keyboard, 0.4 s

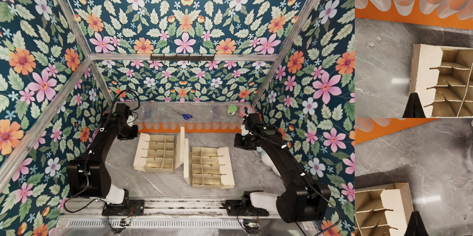R 330 716 393, -2 95 30, 97 9 -22, 0. L -244 715 444, 9 96 26, 99 -11 6, 0. Camera 883, 0 78 63, 100 0 0

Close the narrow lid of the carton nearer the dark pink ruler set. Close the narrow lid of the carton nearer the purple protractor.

R> a35 r3 s46 i1 q7 j2 L> d9 r1 s9 e2
